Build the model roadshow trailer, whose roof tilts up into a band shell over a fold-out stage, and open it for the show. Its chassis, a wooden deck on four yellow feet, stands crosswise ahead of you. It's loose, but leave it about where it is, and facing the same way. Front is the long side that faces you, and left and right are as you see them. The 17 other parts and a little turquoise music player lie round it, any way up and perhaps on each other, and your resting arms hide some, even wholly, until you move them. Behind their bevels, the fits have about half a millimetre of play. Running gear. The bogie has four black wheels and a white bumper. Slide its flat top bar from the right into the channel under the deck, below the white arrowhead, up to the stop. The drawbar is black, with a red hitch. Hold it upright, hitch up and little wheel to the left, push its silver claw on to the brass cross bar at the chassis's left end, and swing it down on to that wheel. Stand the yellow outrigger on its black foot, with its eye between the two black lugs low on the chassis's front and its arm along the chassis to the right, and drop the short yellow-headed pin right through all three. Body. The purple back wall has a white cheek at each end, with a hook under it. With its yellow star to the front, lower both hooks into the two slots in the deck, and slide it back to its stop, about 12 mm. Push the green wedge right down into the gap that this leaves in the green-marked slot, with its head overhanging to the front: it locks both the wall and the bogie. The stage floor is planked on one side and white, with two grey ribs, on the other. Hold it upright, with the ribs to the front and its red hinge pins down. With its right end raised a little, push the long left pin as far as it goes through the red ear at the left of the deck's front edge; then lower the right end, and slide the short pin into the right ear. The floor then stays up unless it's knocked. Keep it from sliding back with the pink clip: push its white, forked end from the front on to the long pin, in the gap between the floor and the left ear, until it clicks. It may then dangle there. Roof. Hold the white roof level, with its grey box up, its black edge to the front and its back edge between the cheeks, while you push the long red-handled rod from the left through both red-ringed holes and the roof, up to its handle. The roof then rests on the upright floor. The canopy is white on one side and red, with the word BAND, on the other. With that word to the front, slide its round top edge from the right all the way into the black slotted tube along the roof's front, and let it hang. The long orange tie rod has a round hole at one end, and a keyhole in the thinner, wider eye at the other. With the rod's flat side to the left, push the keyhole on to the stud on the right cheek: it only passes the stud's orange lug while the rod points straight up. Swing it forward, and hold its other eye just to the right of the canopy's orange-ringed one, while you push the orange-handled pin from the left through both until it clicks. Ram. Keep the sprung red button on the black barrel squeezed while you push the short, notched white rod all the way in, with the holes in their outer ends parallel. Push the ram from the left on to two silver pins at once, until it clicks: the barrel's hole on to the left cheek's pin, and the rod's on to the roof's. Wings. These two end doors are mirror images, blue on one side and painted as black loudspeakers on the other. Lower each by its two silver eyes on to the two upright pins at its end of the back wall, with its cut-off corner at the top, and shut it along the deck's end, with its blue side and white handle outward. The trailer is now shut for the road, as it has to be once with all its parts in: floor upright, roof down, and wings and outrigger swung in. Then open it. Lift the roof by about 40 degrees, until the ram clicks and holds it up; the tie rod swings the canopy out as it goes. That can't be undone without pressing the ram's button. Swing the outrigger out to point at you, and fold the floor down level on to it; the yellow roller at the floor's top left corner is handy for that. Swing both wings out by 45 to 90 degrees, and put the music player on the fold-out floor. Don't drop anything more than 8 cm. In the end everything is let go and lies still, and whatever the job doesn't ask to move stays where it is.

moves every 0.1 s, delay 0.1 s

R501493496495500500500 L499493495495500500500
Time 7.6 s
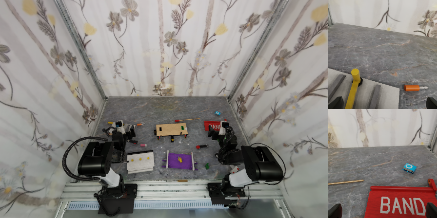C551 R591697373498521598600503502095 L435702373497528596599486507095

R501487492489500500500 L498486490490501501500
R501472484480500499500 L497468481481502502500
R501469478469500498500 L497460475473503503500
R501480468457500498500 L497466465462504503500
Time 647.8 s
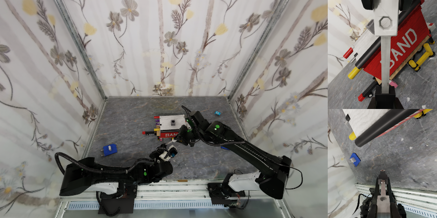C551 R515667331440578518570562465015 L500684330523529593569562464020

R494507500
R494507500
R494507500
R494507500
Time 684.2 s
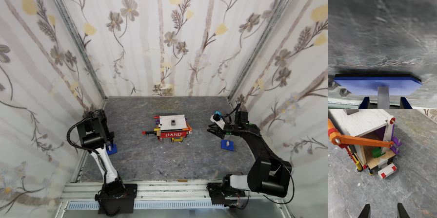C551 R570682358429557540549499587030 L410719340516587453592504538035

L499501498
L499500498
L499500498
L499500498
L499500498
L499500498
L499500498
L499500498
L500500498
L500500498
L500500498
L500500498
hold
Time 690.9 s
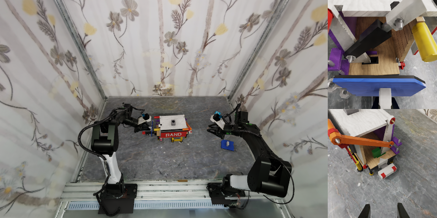C551 R570682358429557540549499587030 L478698367582557497500495400012

L511486506506501491490
L511486503505501492490
L511487503505501492490
L511487502504502492490
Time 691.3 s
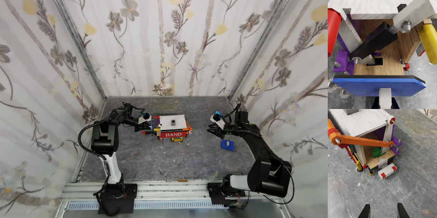C551 R570682358429557540549499587030 L478698368582557499501496400012

L511486502505502492490
L511486502505502492490
L511486502505502492490
L511486502505502492490
L511486502505502492490
L511486502505502492490
L509488501504502493490
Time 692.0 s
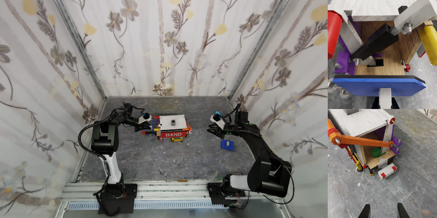C551 R570682358429557540549499587030 L479698368583556499500497400012

L506490500503501495490
L503492500502500497490
L502493500
L502493500
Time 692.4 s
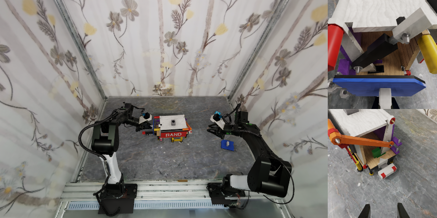C551 R570682358429557540549499587030 L480697369585553499500499400012

L501493500
L501493500
L501493500
L501493500
L501493500
L501493500
L501493500
L501493500
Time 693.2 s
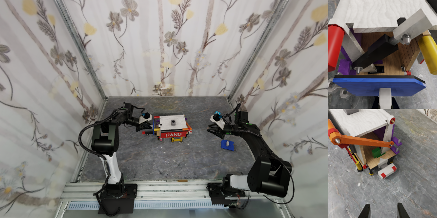C551 R570682358429557540549499587030 L480697369585552499500499400012

L501494500
L501495500
L500498500
hold
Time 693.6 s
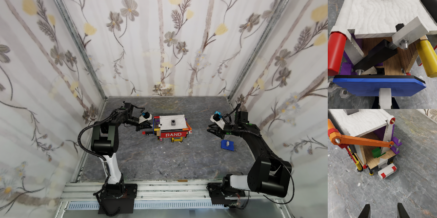C551 R570682358429557540549499587030 L480695369586551500500500400012

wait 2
L501500500
hold
L504500500
L505500500
L506500499
L504500500
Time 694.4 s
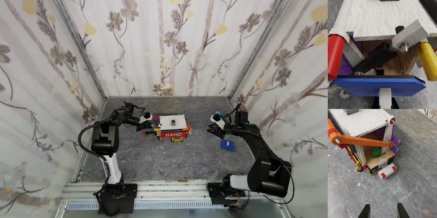C551 R570682358429557540549499587030 L482695369586551499499500400012

L502499501
hold
hold
hold
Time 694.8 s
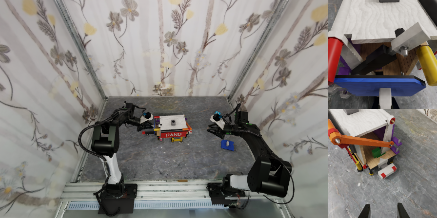C551 R570682358429557540549499587030 L482695368586551499499499400012

L501500501
L501499501
L502499501
L502499501
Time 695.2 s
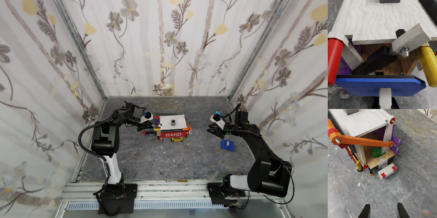C551 R570682358429557540549499587030 L483695369586551499500499400012

L501500501
hold
hold
hold
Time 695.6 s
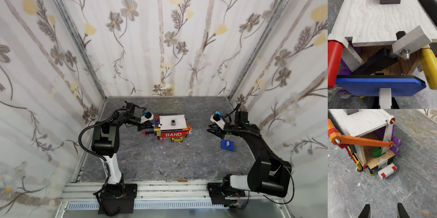C551 R570682358429557540549499587030 L483695369586551499500499400012

L500500501
L501500501
L502500501
L503501501
L503501501
L502501501
hold
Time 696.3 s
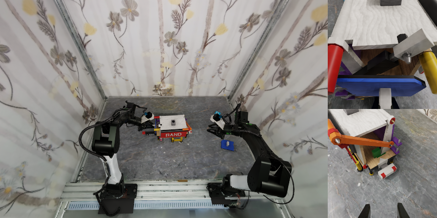C551 R570682358429557540549499587030 L484695369586551499499500400012

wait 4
L499502500
L499503500
L500503500
L500504500
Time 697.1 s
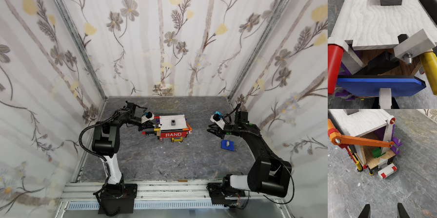C551 R570682358429557540549499587030 L484695369586551499500499400012

L500504501
L499504501
L499505501
L499506501
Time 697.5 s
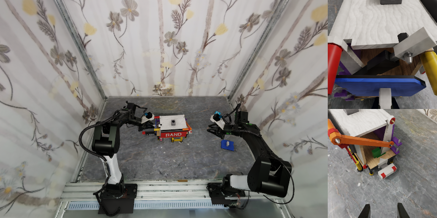C551 R570682358429557540549499587030 L484696369586551500500500400012

L499508500
L500508501
L500510501500499500490
L500510501
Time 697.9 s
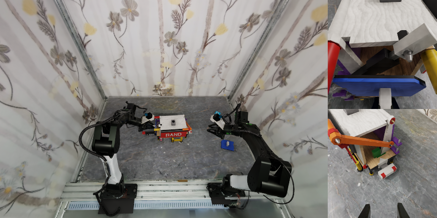C551 R570682358429557540549499587030 L484697369586551500500501400012

L500511501
L500511500
L500500500500500500490
hold
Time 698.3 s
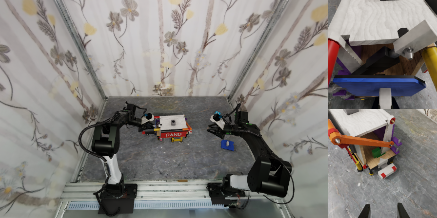C551 R570682358429557540549499587030 L484697369586550501500502400012

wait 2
L500501500
L500502500
L500503501498500501490
L499504501
L499506501
L500507502498499501490
L500509502
L500511501
L500512501498498501490
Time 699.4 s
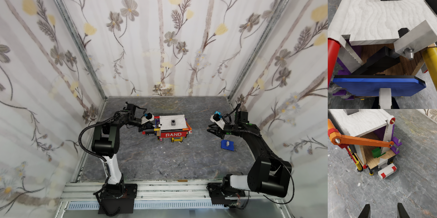C551 R570682358429557540549499587030 L484697369586550501501501400012

L500513501
L500513501
L500511501
L500509501
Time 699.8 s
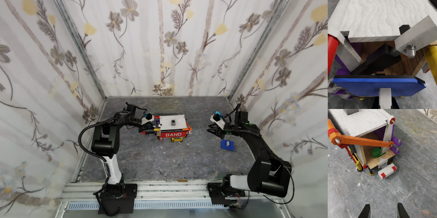C551 R570682358429557540549499587030 L484698369587550502502501400012

L500509501
L500509501
L499509501
L500509501
L500509501
L499509501
L499509501
L499509501
L499509501
L499509501
L500509501
L500508501
L500507501
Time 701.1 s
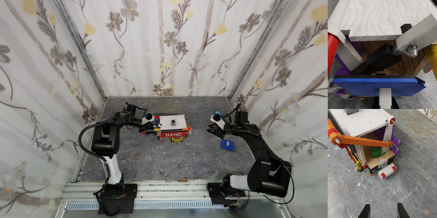C551 R570682358429557540549499587030 L485698369586550502502500400012

L499506501
L499506501
L500506501
L499506501
L499506501
L500506501
L500506501
L499506501
L499506501
L500506501
L500507500499499501490
L501507500499497501490
L502508500499495500490
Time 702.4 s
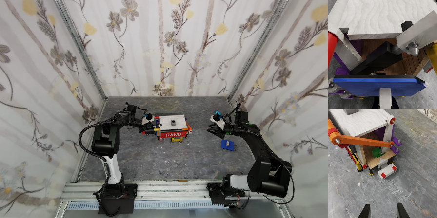C551 R570682358429557540549499587031 L485699369586551502503500400012

L502504501500494500490
L502504501499494501490
L502503502498495502490
L501503502498497502490
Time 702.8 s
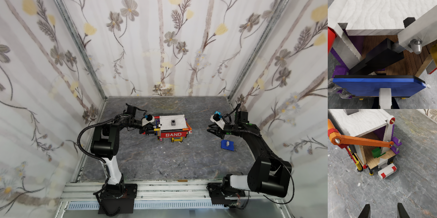C551 R570682358429557540549499587031 L485700369587549506507501400012

L500504501499498502490
L500504501
L500504501
L500504501
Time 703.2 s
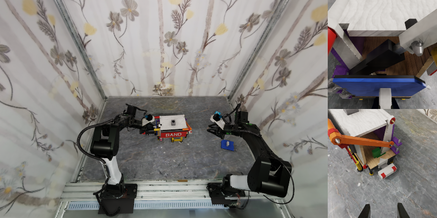C551 R570682358429557540549499587031 L485700369587549507508500400012

L500504501
L500504501
L500504501499498502527
L500504501499498502527
L500503501499499502521
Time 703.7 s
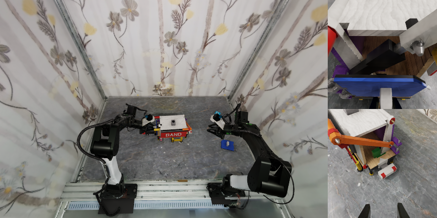C551 R570682358429557540549499587031 L485700369587550507508500400027

L499501502
L499501502
L499501502
L496499502
L493497502
L486492501501500500500
L481487501
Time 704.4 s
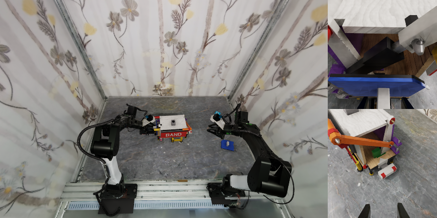C551 R570682358429557540549499587031 L485701368586551506508498400037

L480485502
L484484501
L489485499
L491484499502501498500
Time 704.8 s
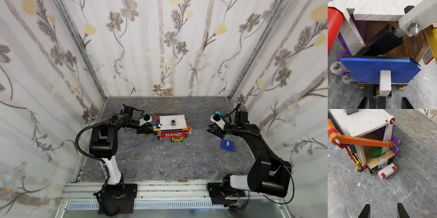C551 R570682358429557540549499587031 L480700368585552506508498400037

L490483501502501497500
L491483501502501497500
L494484501502501497500
L497487501502501497500
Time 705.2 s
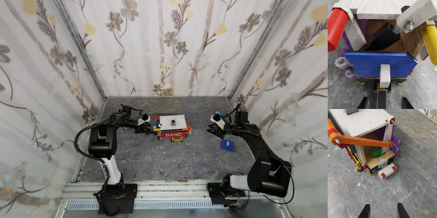C551 R570682358429557540549499587031 L478699368585552506508499400037

L498488501502500497500
L498488502502500497500
L498488502502500497500
L498488502502500497500
L498488502502500497500
L498488502502500497500
L498488502502500497500
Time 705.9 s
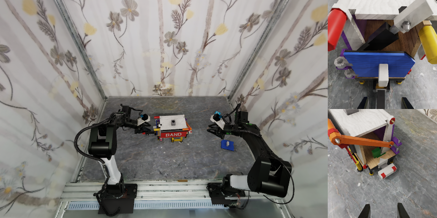C551 R570682358429557540549499587031 L478698368585552506508498400037

L499489503502500498500
L500491502
L500494501
L500496500
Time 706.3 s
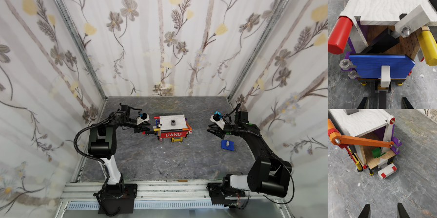C551 R570682358429557540549499587031 L477696368586550506508499400037

L500496500
L500497500
L500497501
L500496501
L500497501
L500496501
L500497501
L500497501
L500497501
L500497501
L500497501
L500497501
L500497501
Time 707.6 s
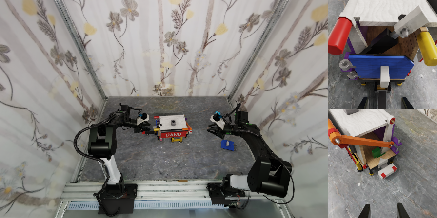C551 R570682358429557540549499587031 L477696368586550506508499400037

L500498500
hold
hold
hold
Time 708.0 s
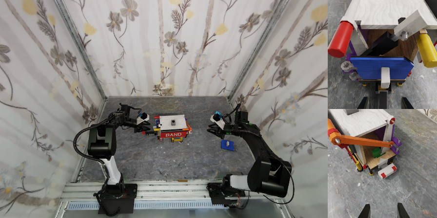C551 R570682358429557540549499587031 L477695368586550507508500400037

hold
R511505501490508496500
R523509503481516492500
R534513504473524488500
R540518504468529486500
R544523500464532485500
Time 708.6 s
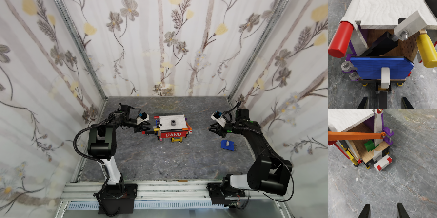C551 R575682359438567540559507580031 L477695368586550507508500400037

R545525497462533485500
R546526496461534484500
R547525493461534483500
R547525491461534483505
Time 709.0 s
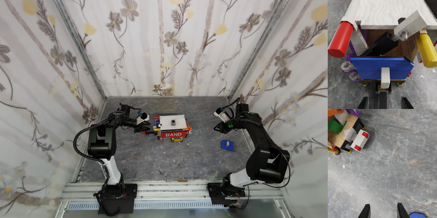C551 R586688362459586529581520555031 L477695368586550507508500400037

R546524489462534482505
R546524486462534482500
R546524484462533482500
R545525482461533482500
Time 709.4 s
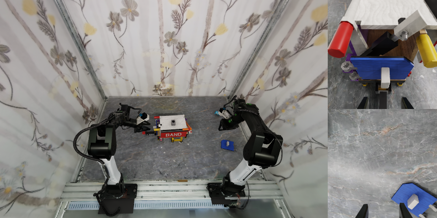C551 R598694363479597507596520520035 L477695368586550507508500400037

R544525480461533482500
R538531473464529483500
R532534468468526485500
R521527468477517489500
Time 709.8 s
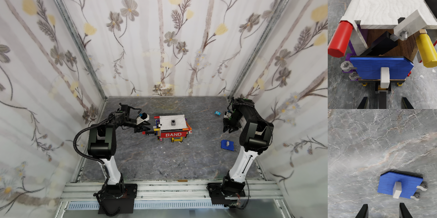C551 R610706361491597476598505483035 L477696368586550507508500400037

R513518475485510492500
R507509481490505495500
R505505486493502496500
R506503489494501497500
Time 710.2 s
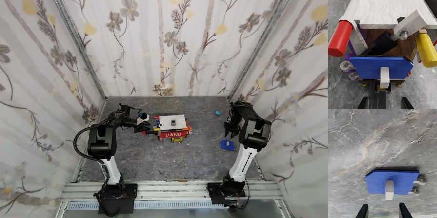C551 R612709358493595468597499474035 L477696368586550507508500400037

R505503490495501497500
R505503490495500497500
R505503490495500497500
R505502490495500497500
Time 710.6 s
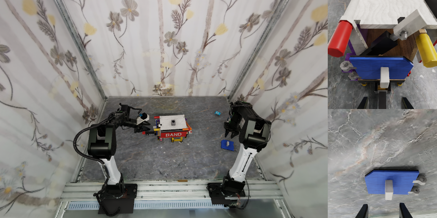C551 R612710357493594468597498474035 L477696368586550507508500400037

R505502491495500498500
R505502491495500498500
R505502491495500498500
R504502491495500498500
R504502491495500498500
R504502491495500498500
R503502491495500498500
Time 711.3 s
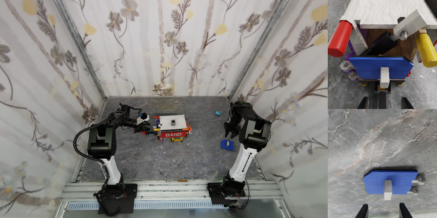C551 R612710357494594468597497474035 L477696368586550507508500400037

R503502491496500499500
R503502492496500499500
R503502492496500499500
R503501492496500499500
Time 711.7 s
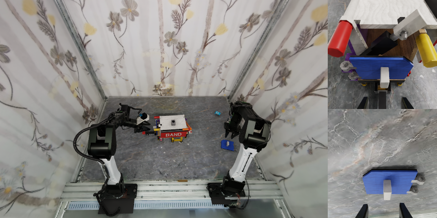C551 R612710357494594467597497474035 L477696368586550507508500400037

R503501492496500499500
R503501492496500499500
R503501493496500499500
R503501493496500499500
R502501493496500499500
R502501493496500499500
R502501493496500499500
R502503492494501500500
R501504491493501501500
R501506489490501502500
R501507489489501502500
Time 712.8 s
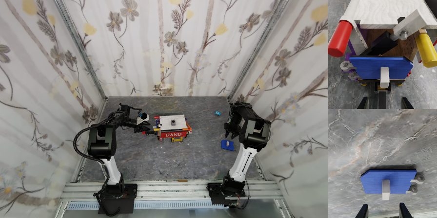C551 R613711356494593465597496474035 L477696368586550507508500400037

R501506489488500502500
R501503491490500502500
R501502491490500502500
R502502490490500502500
